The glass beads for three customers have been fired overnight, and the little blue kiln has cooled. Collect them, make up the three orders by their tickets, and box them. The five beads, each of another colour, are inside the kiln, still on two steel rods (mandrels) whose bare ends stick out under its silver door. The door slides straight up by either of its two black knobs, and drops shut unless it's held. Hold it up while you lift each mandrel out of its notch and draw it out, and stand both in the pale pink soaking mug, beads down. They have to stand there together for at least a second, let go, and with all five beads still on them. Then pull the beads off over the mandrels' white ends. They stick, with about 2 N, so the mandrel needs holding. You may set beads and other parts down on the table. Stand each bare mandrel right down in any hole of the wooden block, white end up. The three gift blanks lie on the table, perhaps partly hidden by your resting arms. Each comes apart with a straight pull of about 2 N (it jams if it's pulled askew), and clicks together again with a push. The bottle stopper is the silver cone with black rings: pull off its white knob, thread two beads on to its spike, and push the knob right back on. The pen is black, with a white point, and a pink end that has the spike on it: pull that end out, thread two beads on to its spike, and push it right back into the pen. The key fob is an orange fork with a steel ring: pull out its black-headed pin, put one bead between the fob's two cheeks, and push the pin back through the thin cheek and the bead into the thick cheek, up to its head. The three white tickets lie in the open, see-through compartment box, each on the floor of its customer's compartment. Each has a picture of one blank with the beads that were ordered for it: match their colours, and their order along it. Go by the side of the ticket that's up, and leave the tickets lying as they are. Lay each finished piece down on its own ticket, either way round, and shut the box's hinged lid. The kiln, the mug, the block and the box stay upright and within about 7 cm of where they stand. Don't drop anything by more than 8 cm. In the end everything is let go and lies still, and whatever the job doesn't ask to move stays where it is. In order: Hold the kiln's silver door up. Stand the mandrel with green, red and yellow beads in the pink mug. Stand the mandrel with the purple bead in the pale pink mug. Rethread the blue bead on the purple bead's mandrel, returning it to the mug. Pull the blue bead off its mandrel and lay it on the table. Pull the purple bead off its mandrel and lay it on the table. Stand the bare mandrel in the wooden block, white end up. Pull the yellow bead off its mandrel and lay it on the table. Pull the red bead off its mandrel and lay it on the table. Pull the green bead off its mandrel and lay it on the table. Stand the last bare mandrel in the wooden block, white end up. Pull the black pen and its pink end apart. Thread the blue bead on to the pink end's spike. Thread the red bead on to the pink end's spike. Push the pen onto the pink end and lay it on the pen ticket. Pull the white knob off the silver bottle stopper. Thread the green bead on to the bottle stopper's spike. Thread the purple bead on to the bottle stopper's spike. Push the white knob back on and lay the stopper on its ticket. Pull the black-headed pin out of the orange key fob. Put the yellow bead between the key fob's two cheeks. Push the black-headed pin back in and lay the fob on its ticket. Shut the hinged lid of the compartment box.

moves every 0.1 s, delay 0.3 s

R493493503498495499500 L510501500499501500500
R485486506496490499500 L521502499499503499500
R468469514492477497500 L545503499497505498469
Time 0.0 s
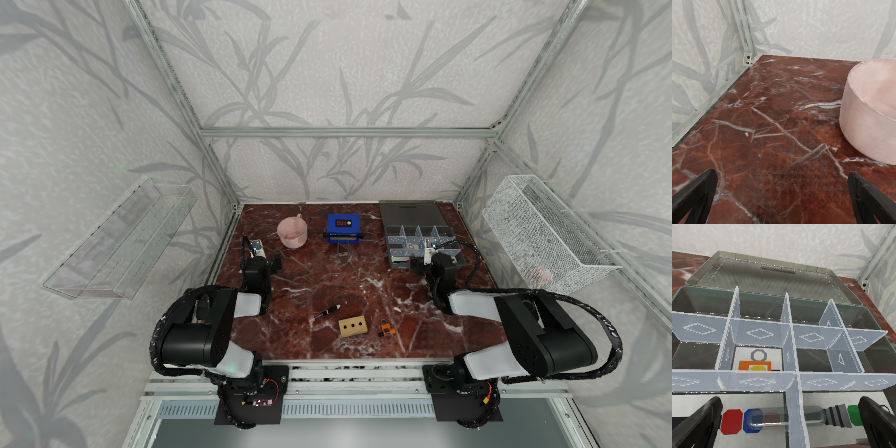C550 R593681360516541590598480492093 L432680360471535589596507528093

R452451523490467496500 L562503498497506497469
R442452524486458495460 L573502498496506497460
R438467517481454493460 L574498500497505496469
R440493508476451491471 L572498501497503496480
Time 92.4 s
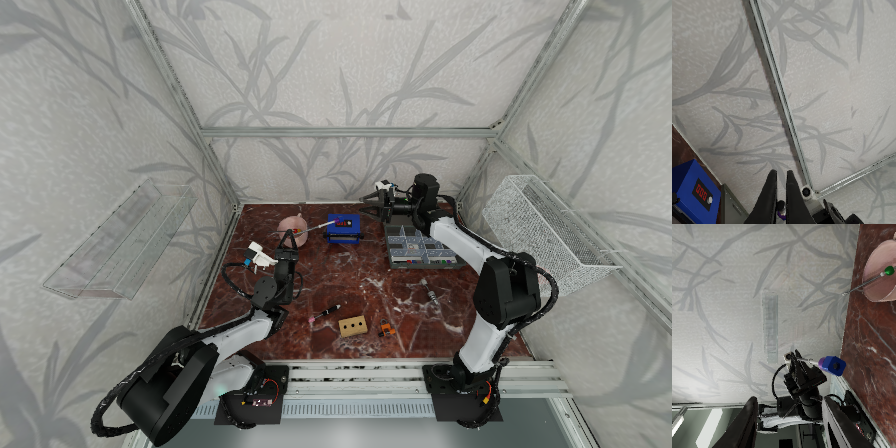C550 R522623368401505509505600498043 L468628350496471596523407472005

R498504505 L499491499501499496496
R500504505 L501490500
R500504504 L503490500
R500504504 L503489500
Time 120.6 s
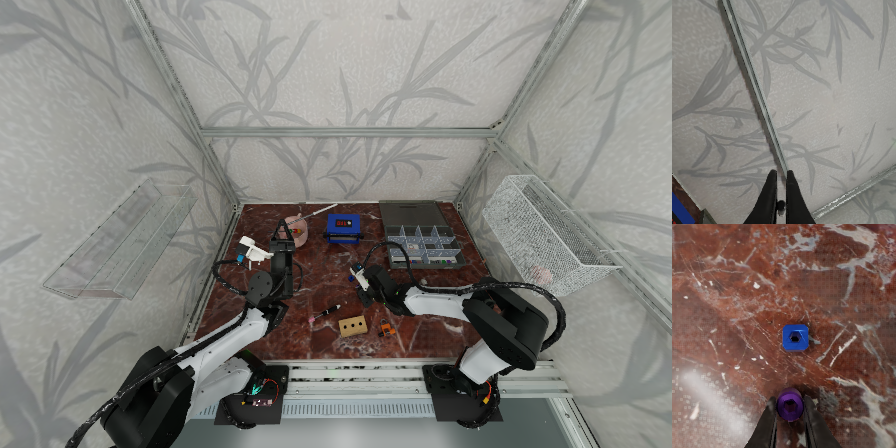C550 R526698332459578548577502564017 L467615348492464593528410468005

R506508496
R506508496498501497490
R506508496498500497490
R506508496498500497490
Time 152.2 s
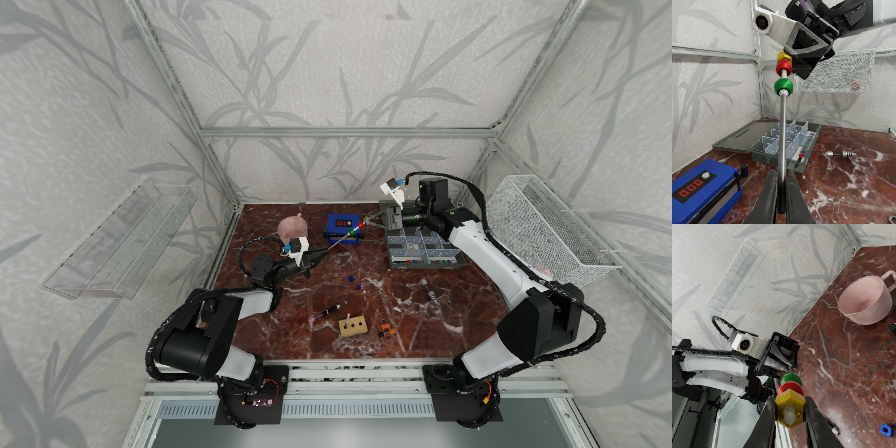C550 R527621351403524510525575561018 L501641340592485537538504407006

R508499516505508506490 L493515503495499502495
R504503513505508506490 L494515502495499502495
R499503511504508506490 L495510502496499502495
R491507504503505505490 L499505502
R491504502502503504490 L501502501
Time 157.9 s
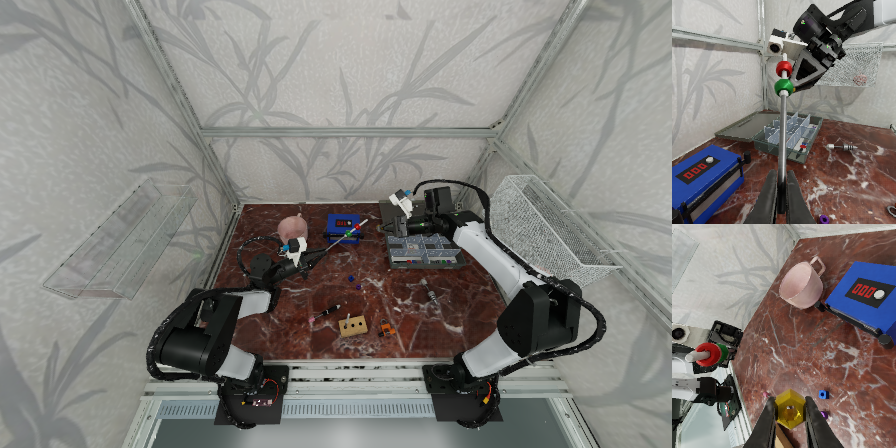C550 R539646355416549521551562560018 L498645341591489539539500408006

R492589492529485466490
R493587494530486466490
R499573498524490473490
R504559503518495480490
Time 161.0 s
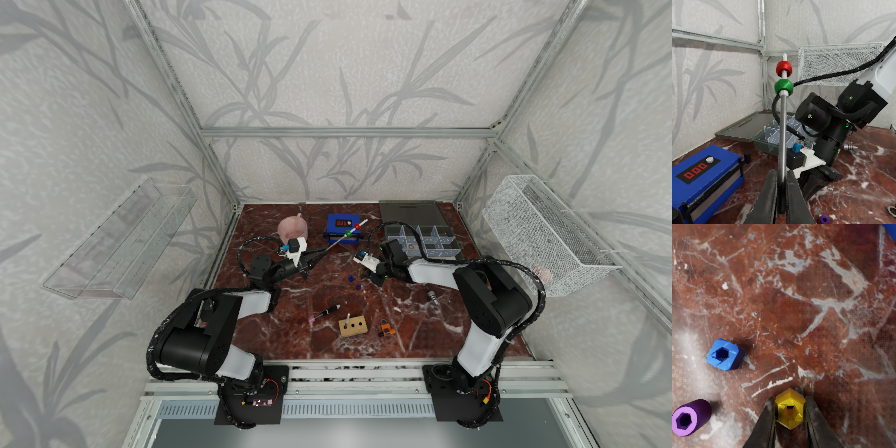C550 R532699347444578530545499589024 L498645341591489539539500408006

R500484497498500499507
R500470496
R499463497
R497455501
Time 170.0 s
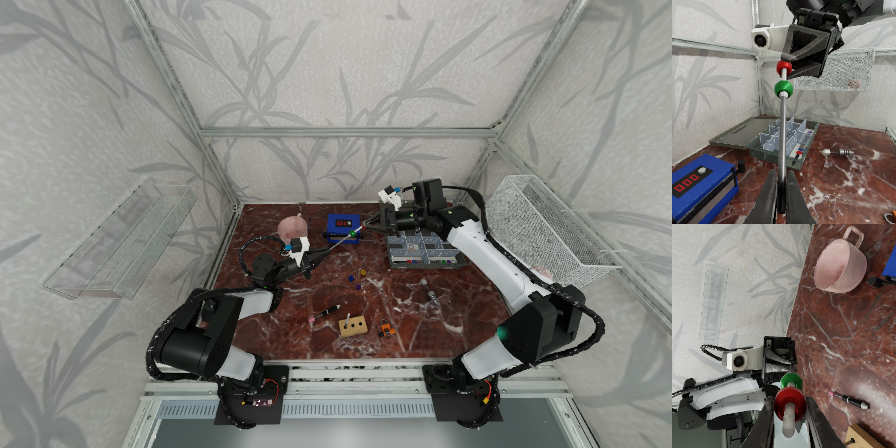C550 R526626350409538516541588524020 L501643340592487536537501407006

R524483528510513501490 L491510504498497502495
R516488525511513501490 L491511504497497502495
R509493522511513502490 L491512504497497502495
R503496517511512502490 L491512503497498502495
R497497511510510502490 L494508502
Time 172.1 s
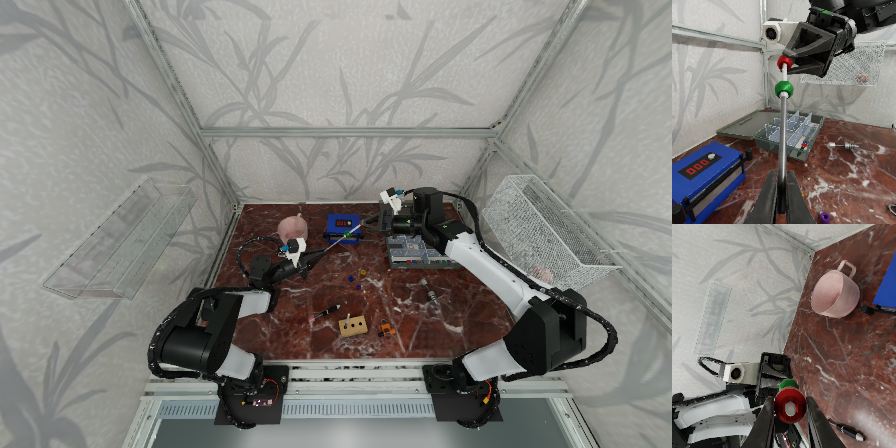C550 R526628354409530528539586532020 L497646342591490540540500408006

R514476513521496505490 L499509501495500501495
R512478511520495505490 L499508500495500501495
R508480506518493505490 L500506499497500500495
R506487502513492504490 L500497500
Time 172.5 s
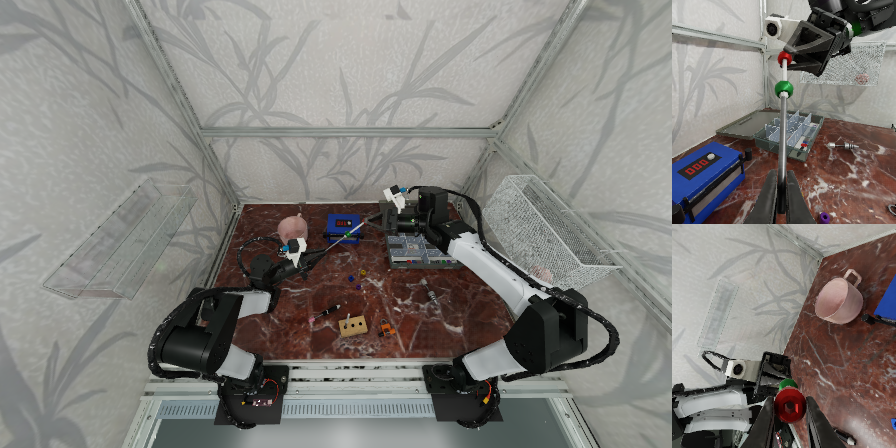C550 R530625357408524530536583543020 L498648342591491540540497408006

R507492502510493503490 L500491501505500499495
R507495503508493503490 L500488501506499499495
R507496502506493502490 L501486501507500498495
R507496502506493502490 L501485501508500498495
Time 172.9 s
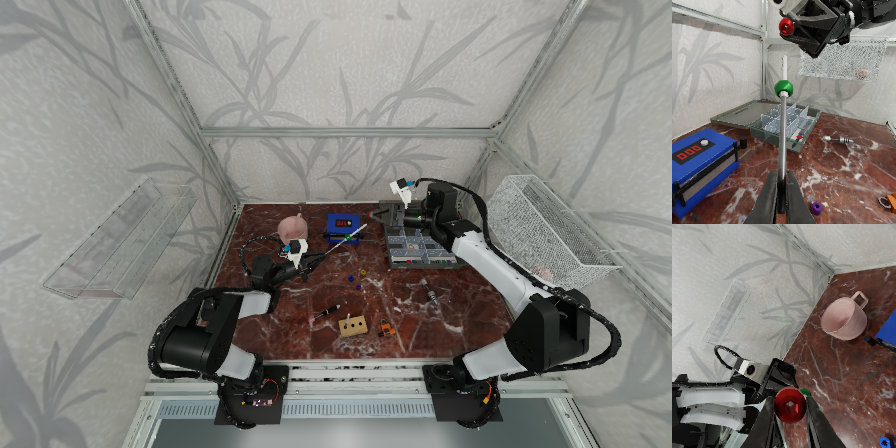C550 R532622358406518527531580552020 L498650341592494540539493408006

R507494501505493502490 L501483501508499498495
R508494501505493502490 L501481501509499498495
R508494500504493502490 L501480501510500498495
R506496500503495501490 L501480501510500498495
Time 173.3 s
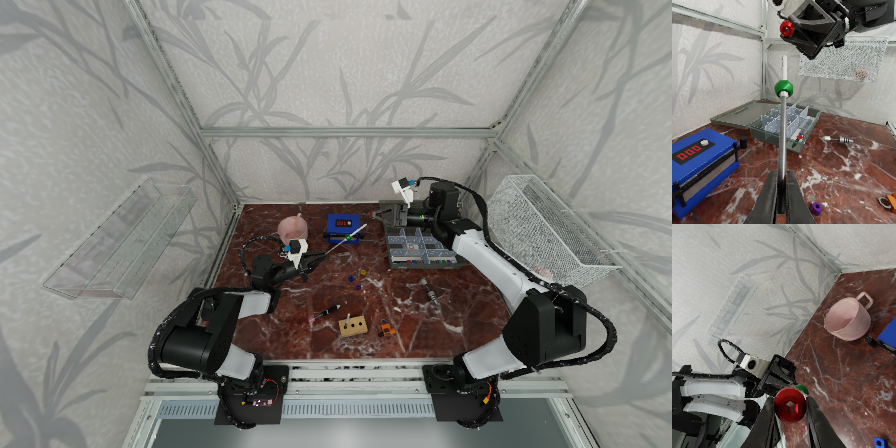C550 R533622358404516523527579556020 L498650341592494540539494408006

R504498500502496501490 L501480501510499498495
R503498500502497501490 L501480502510499498495
R503498501 L501480501509500498495
R503498502 L500481502509499498495
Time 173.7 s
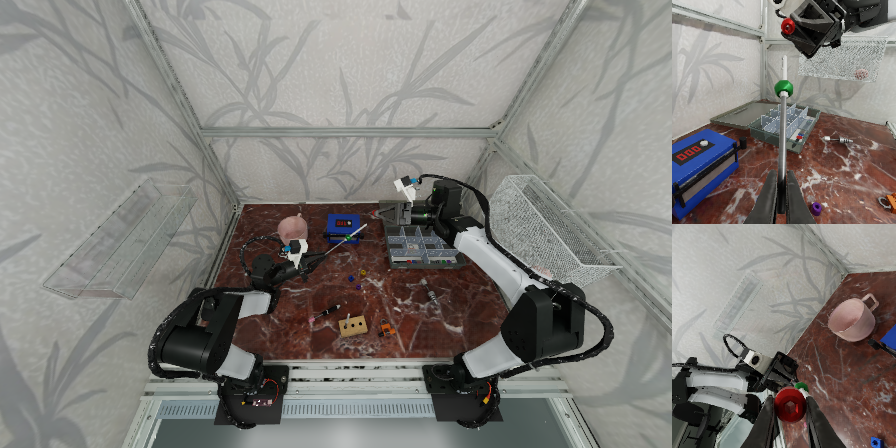C550 R535621358403514519523578559020 L498650341592494540539494408006

R503498503 L500480502509499498495
R502498503 L500481502509499498495
R501498501 L500484502508499498495
L500488501505499498495
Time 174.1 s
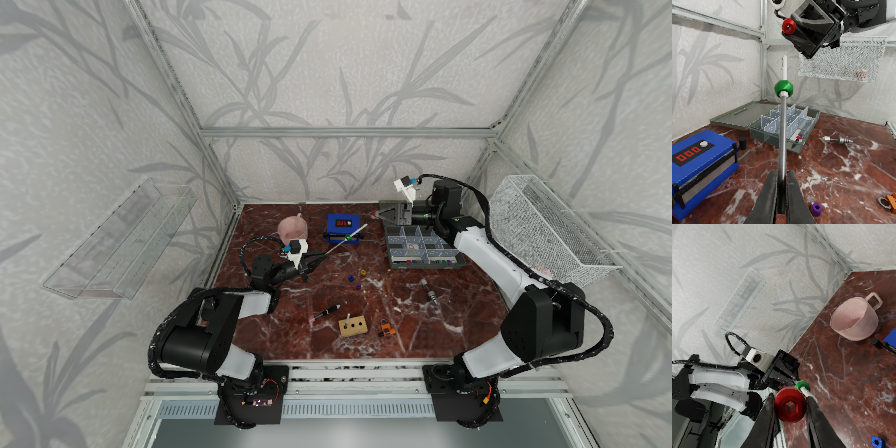C550 R535621358403514518522577559020 L498649341592493539539495408006

L500494501
L500498501
hold
hold
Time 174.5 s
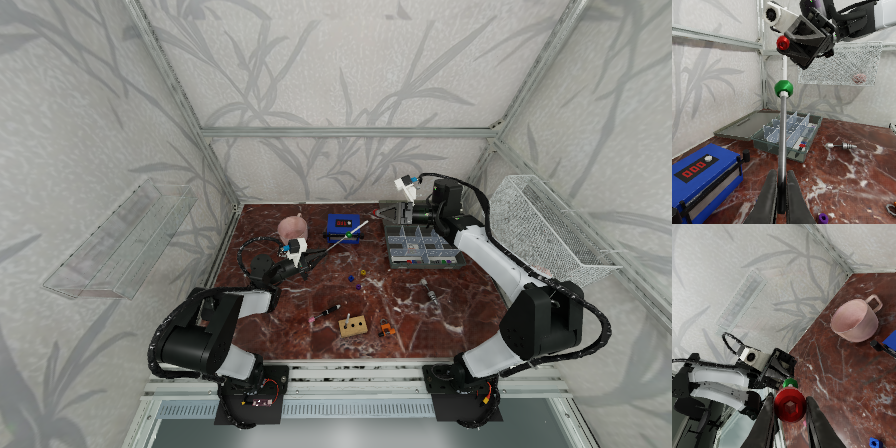C550 R535620358402513518521577560020 L498645341591489539539501408006

hold
hold
hold
hold
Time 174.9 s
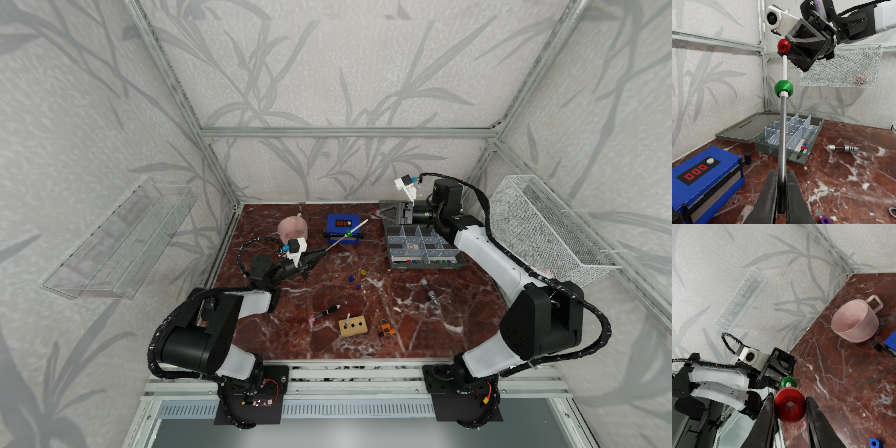C550 R535620358402513517521577560020 L498645341591488539540501408006

hold
R505509501501500497490
R510518502502499495490
R511543503506497488490
R509565502509495483490
R496582497513493477490
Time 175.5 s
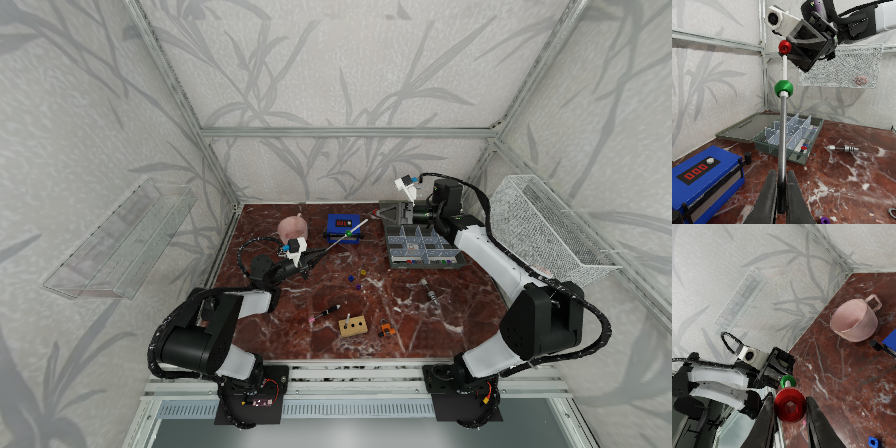C550 R537621358403515518523576561020 L498645341591488540540501408006

R485590494515494472490
R475591492519494469490
R467594489520494466490
R466595491521495464490
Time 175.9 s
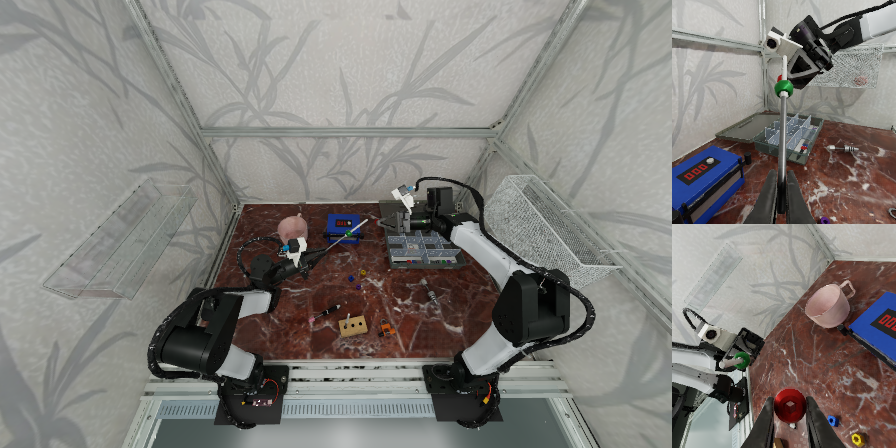C550 R538640361406530517533564570020 L498645341591488540540501408006

R468592496523496463490
R471588500524497461490
R473585503525497460490
R484573505520499468490
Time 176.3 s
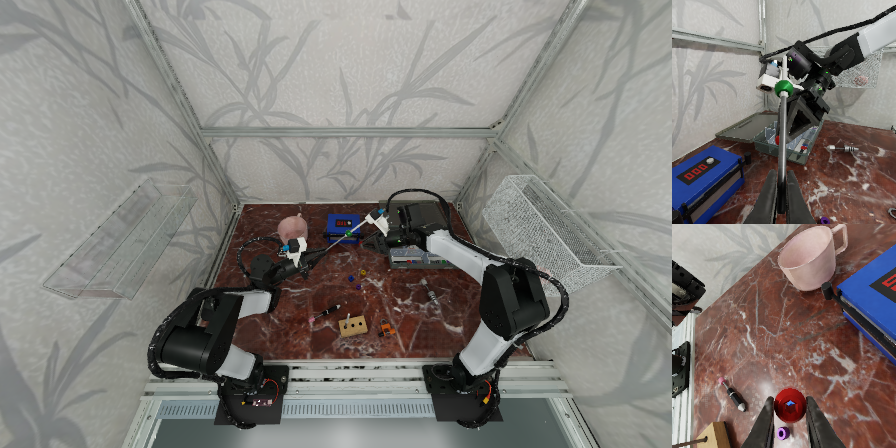C550 R523670354421559515542534584020 L498645341591488540540500408006

R495562507515501476490
R504544509511503486490
R509533509508504493490
R506525504505503496490
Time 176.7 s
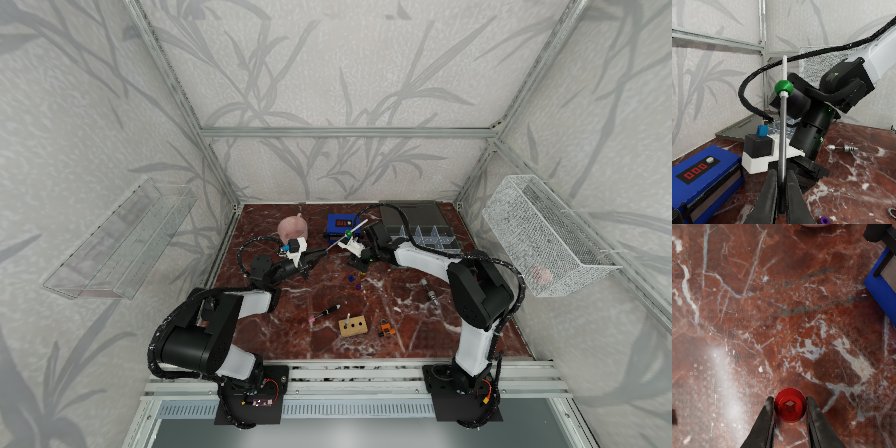C550 R514691353440577522543507590020 L498645341591489540540500408006

R504521502503502498490
R502515501
R503512499
R503511497
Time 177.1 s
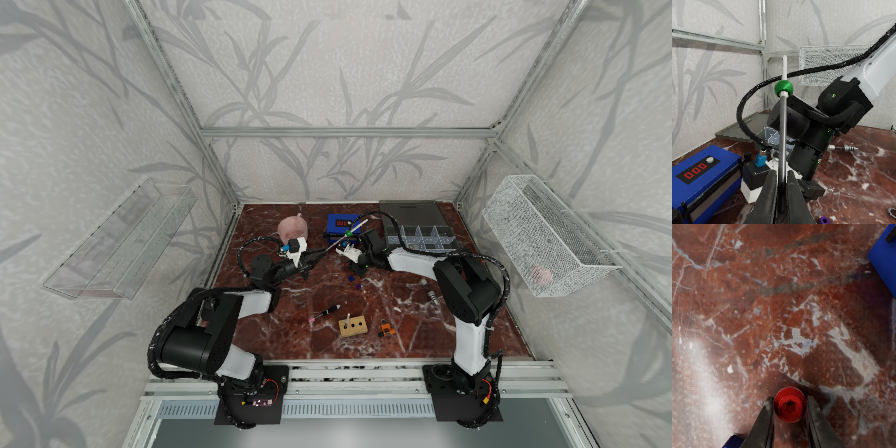C550 R515697355444578527545501589020 L498645341591489540540500408006

R503511496
R504511495
R504512495
R504510496
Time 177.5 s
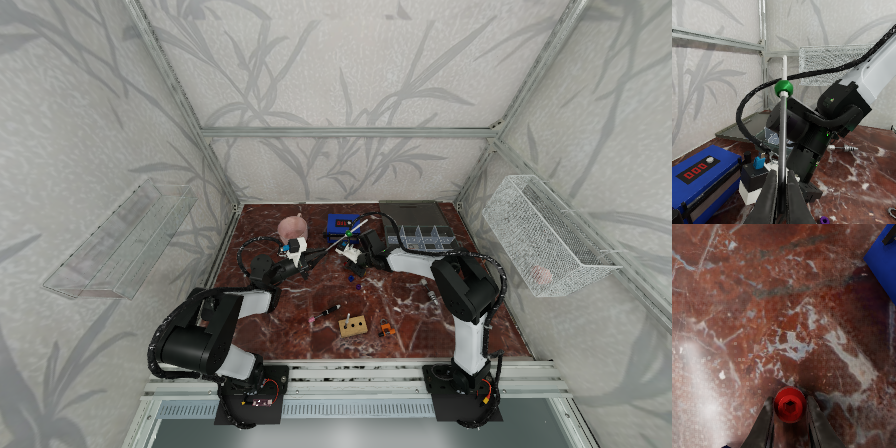C550 R515697356443577528545500589020 L498645341591489540540500408006

R502505499
R502505499
R502505498
R503505498
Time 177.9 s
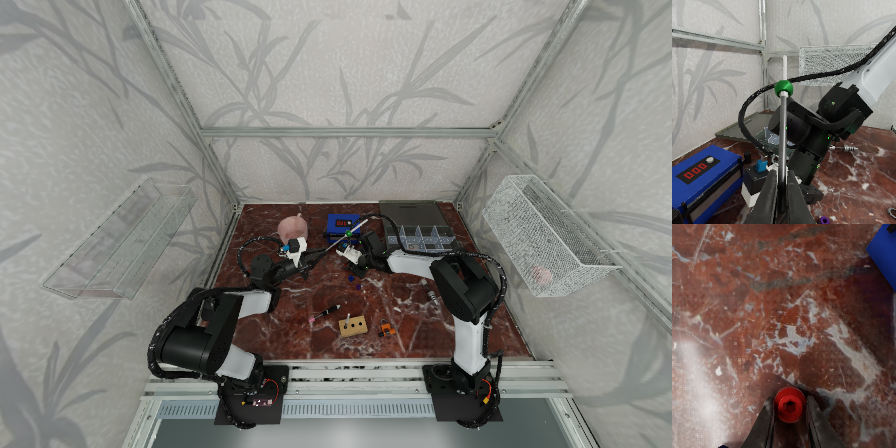C550 R516699355444578529545500589020 L498645341591489540540500408006

R502505497
R503505497
R503505497
R503505497
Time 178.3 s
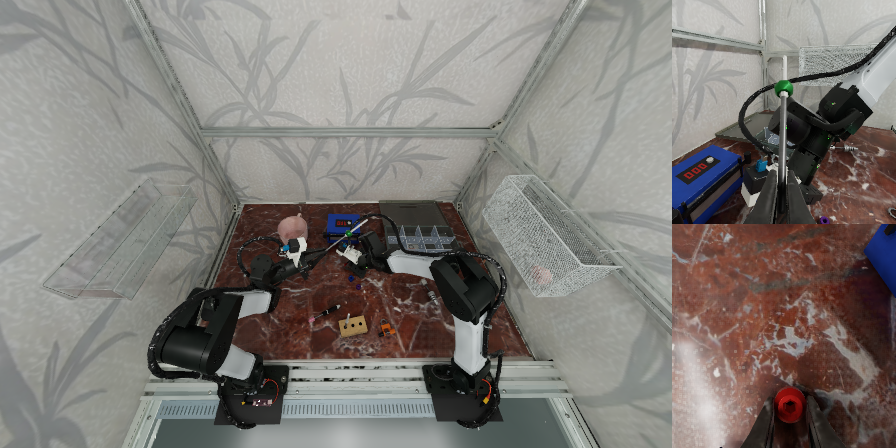C550 R516699356444577529545499589020 L498645341591489540540500408006

R503504497
R502503498498500498514
R502502498
R501500498498500498523
R499498497498499499512
R499485496498499499506
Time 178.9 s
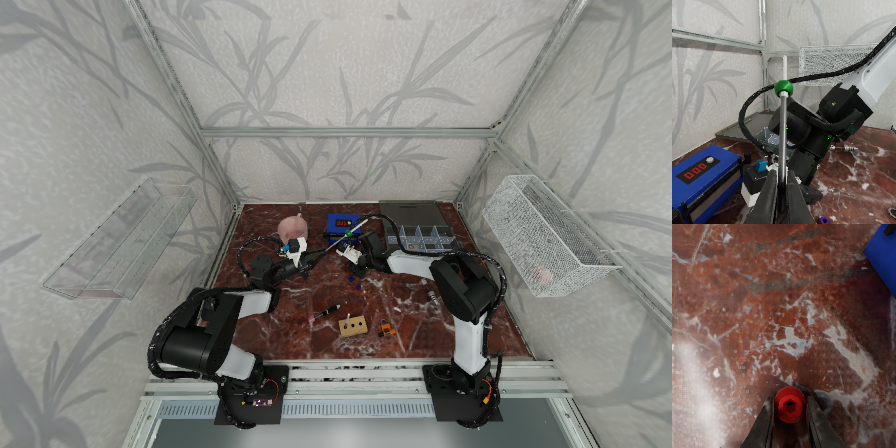C550 R516699356444577530546498589035 L498645341591489540540500408006

R499471496
R499463496
R498456497
R501440502498500509500
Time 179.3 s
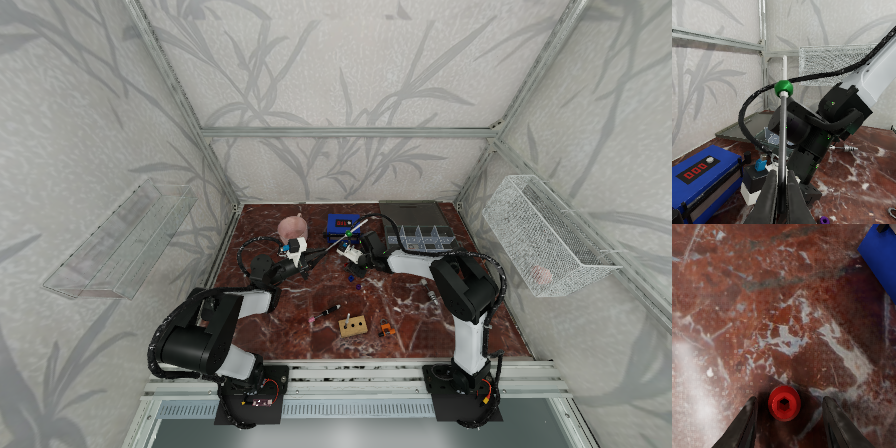C550 R517699356446579529547499589043 L498645341591489540540500408006

R504426507497501518500
R510407509492503530525
R518395509487505538525
R516387503483505544519
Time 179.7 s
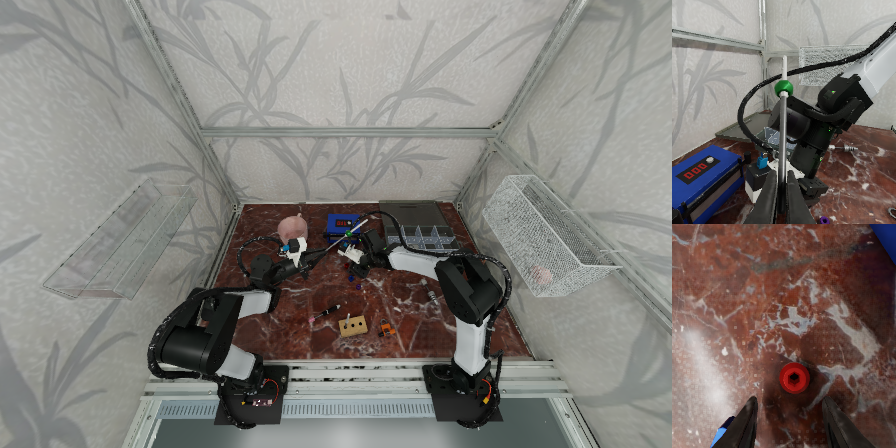C550 R520694353448582523547505588043 L498645341591489540540500408006

R512383494481504546507
R506381484481502546500
R504380478482501545500
R503378474485501544500
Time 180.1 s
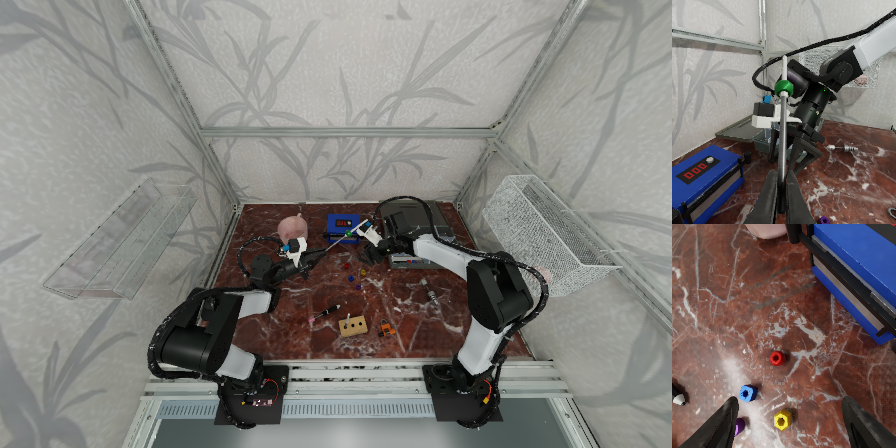C550 R532669358424562520552539576073 L498645341591489540540500408006

R504378472488501542500
R497399473492500535500
R489418476495499529500
R476451483499497520500
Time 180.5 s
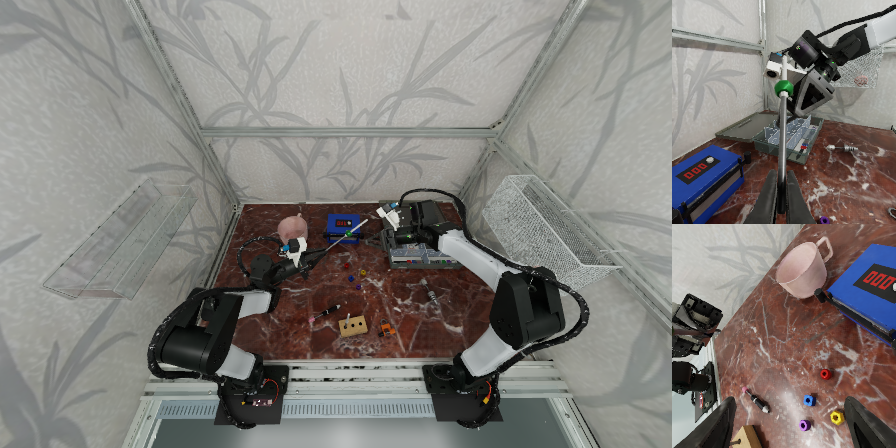C550 R534646354409537519541566563073 L498645341591489540540500408006

R465475487502496514500
R461485490505496509500
R462489497507498507500
R467488502508500506500
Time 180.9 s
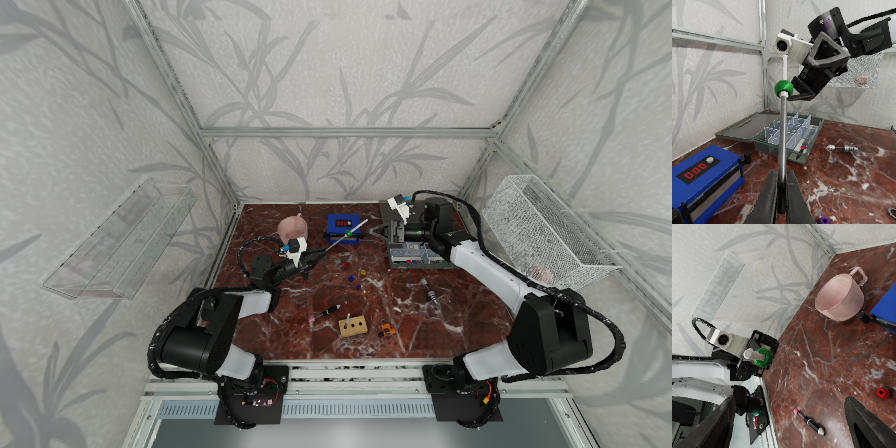C550 R528635349404520518527579555073 L498645341591489540540500408006

R470486503508500506500
R479481502509500505470
R488477501509500505470
R495474501509500505483
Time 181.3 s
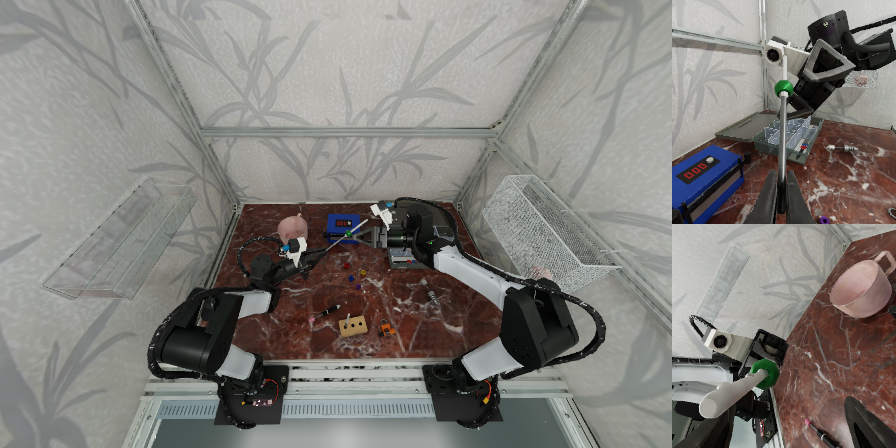C550 R518639349403519517525580554073 L498645341591489540540500408006

R498474502508501505500
R498475502508500505500 L500499498
R498475502508500505500 L500499498
R499475502508500504500 L500499498
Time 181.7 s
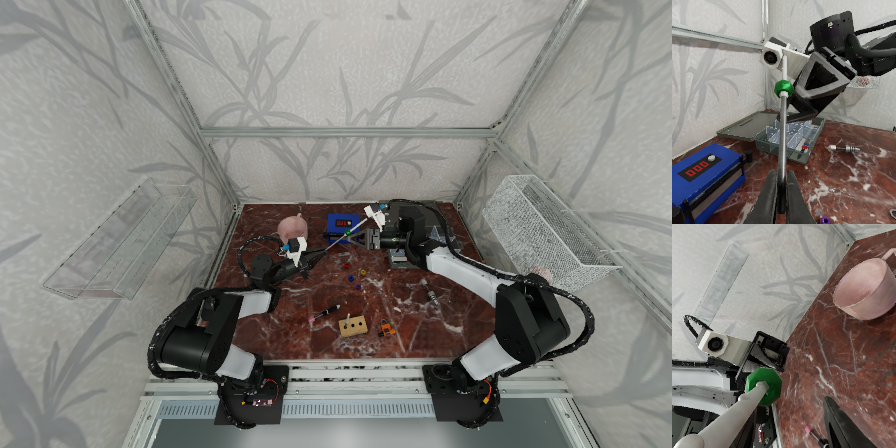C550 R515640349403519517525580555044 L498646342591489541541499409006

R499477501507500504500 L500499498
R499480500506500503500
R499482500505500503500
R500485498504499502500
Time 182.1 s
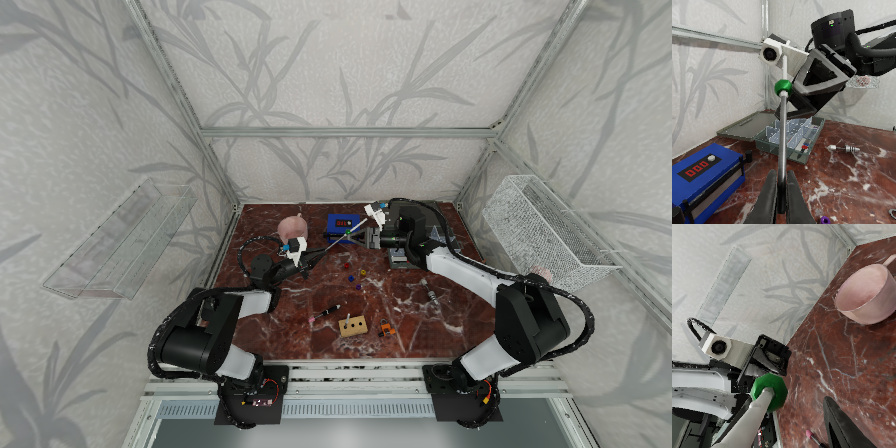C550 R515638349403516518524579557044 L498646342591489540540499408006

R500489497503499501500
R500492496
R500496497
R500501498
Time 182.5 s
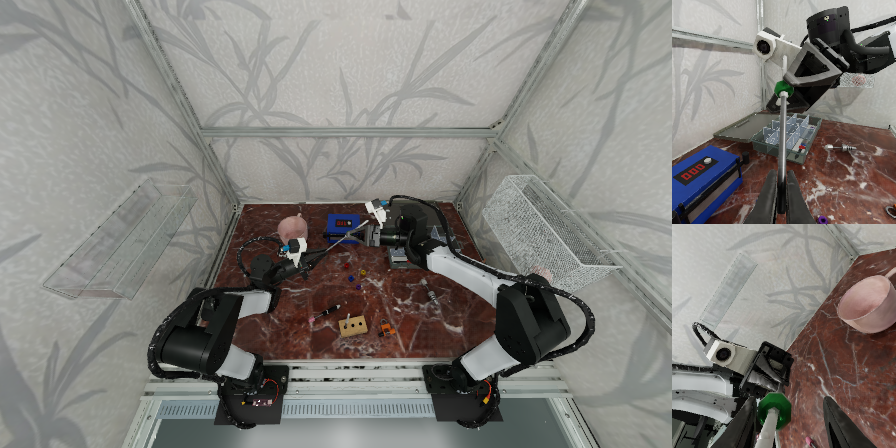C550 R515635350403514519523577559044 L498645341592489538539500408006

R499504498
R499504498
R499504498
R500504499
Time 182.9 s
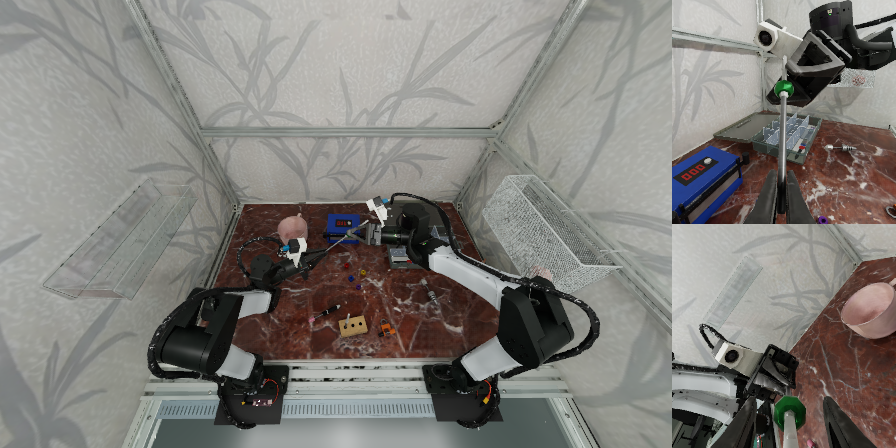C550 R515633349403513519522576561044 L498645341592489538539500408006

R500503499
R500503500
R500502500
hold
hold
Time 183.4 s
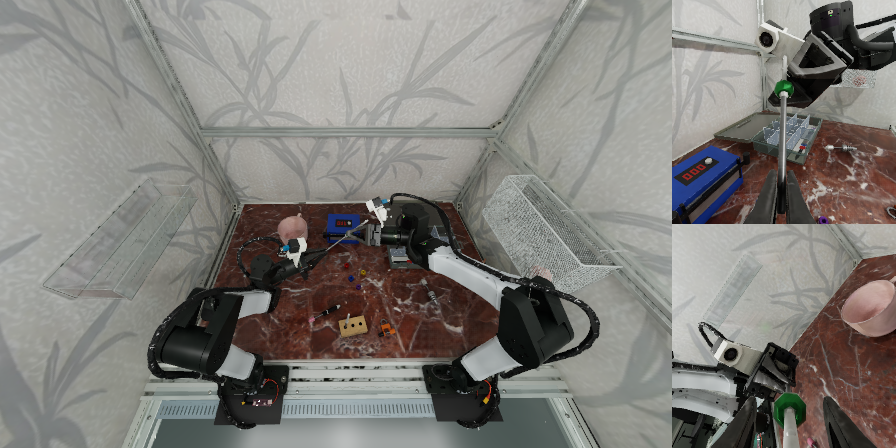C550 R515633349403514518522577560044 L498645341591488539539500408006

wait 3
R500502501500500500460
R500501501500500500460
R500501501500500500477
R500501500500500500480
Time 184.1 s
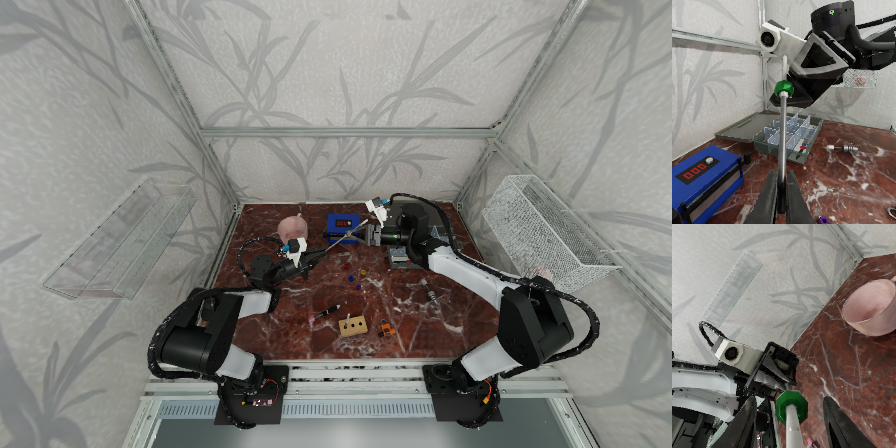C550 R515633349403514518522577561023 L498645341591488539540500408006

R500501500500500500480
R500501501500500500480
R503496505501502501490 L499504501498500501495
R505490509503504501490 L498508501496500501495
R508487511503505501490 L498510501496500502495
R509483513504506501490 L498512501495500502495
R512482513503506501490 L498512501495500502495
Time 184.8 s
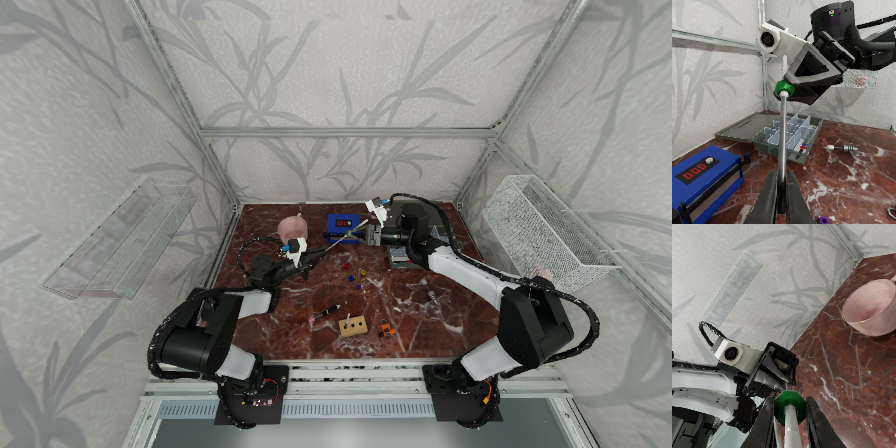C550 R515633349403514518522577560020 L498645341591489539540500408006

R513480513503506501490 L499511500496500501495
R516478514503506501490 L499511500496500501495
R516477512502506500490 L499510499496501501495
R516478510502505500490 L500509499497502502495
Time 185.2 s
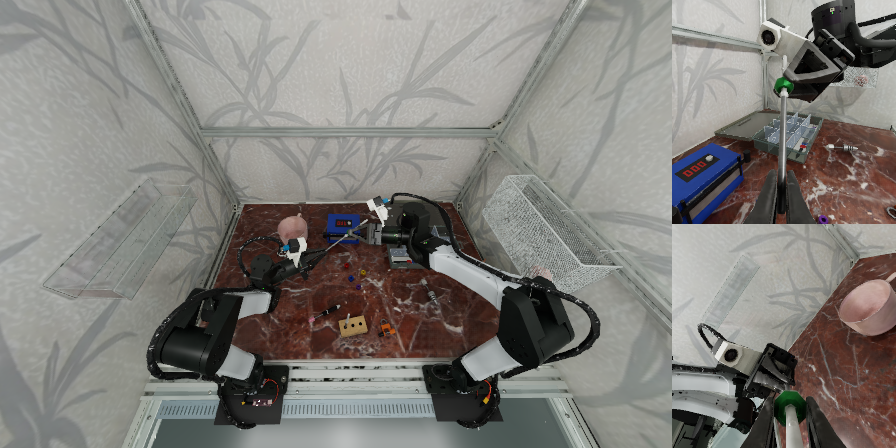C550 R517633351403515520524577559020 L498646342591489541541498409006

R516478508502505500490 L500508498497502502495
R517477507502505500490 L500508498497502501495
R517475507503505500490 L500506498
R519473508503505500490 L500505499
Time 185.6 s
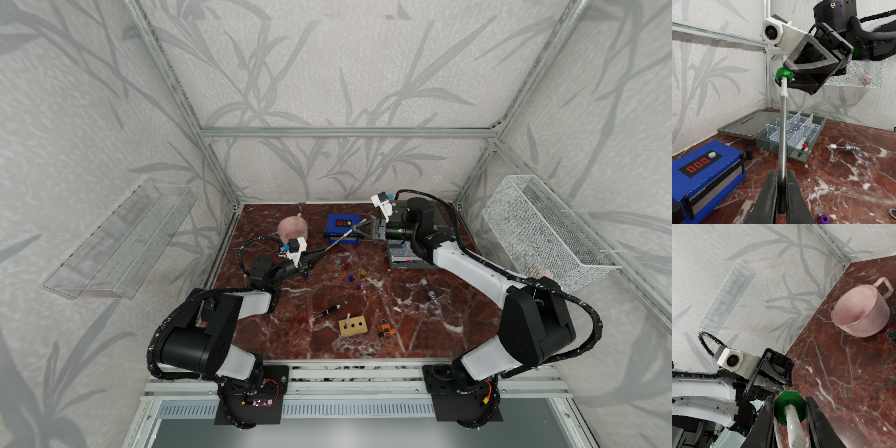C550 R520632353404517522527579555020 L498647342591490541541497409006

R519472509504505500490 L500504499
R517473507504504500490 L501503499
R516474506504504500490 L501503499
R516474505504504500490 L502503499
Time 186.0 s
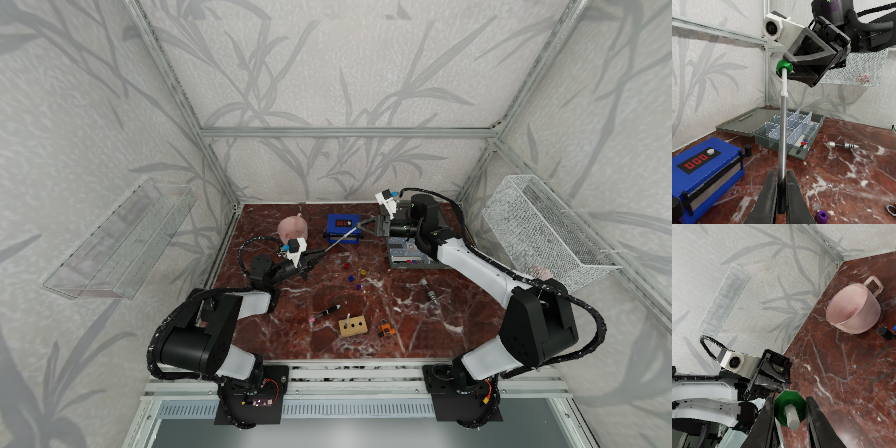C550 R524630355405519524529581552020 L497647342591491541541497409006

R517473506504504500490 L501502499
R518471507504505501490
R517471506505504501490
R515473503504503500490 L502499499501501500495
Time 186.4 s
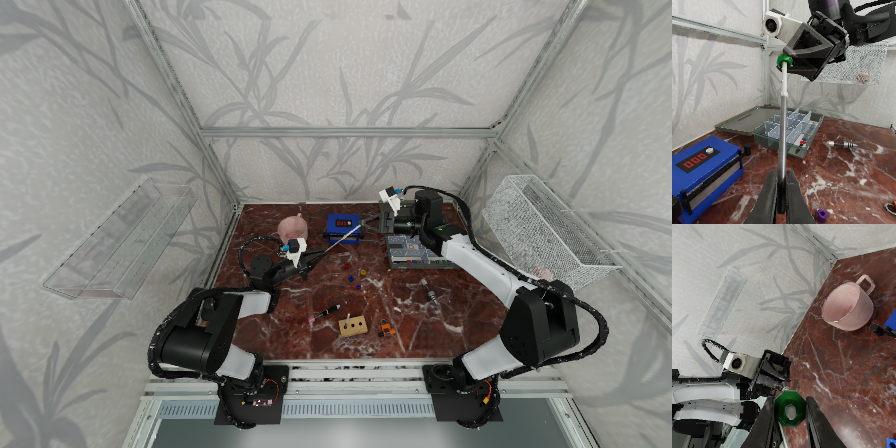C550 R527629357406522524531582548020 L497648342591491541541496409006

R513475501503502500490 L502497499
R511481498500501499490 L501492501504500500495
R510488496497500499490 L500488503505498499495
R510492495495500499490 L500485504507498499495
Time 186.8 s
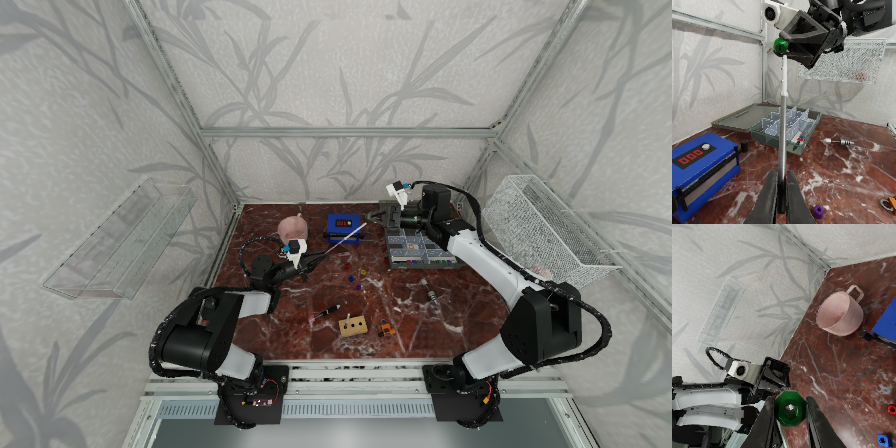C550 R531624360407522528533581549020 L498650340592493538538494408006

R510494495494499499490 L500483504507497498495
R509496495493499499490 L500482504508497498495
R508496496493499499490 L500480504509498498495
R506499496494499499490 L500480504509497498495
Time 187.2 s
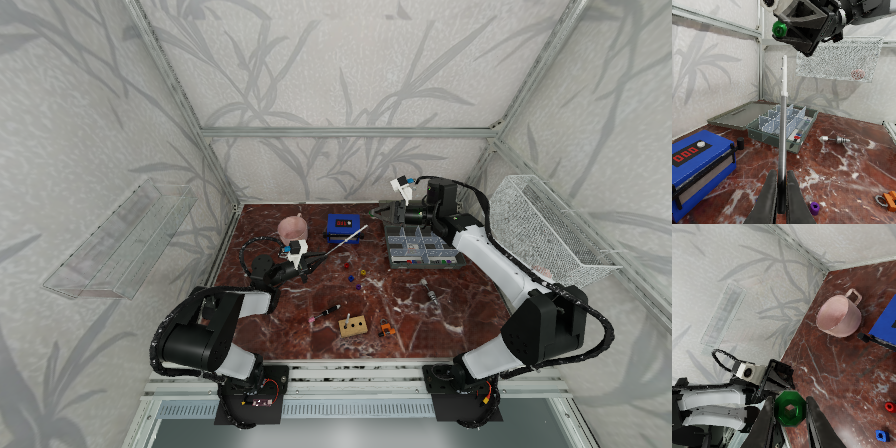C550 R533622360407523528534582546020 L498650340592493538538494408006

R504502497495499499490 L500480504509497498495
R502504498496500499490 L500480504509497498495
R502504499 L500480505509497498495
R502502500 L499480505509497498495
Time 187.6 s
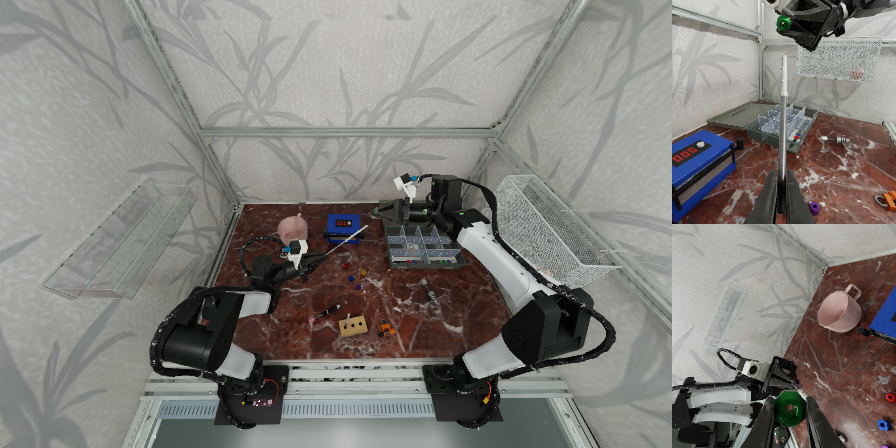C550 R535620359407525526535583543020 L498650340592493538537494407006

R502502500 L499481505509497498495
L499483505507497498495
L499486504506498499495
L499491502503499499495
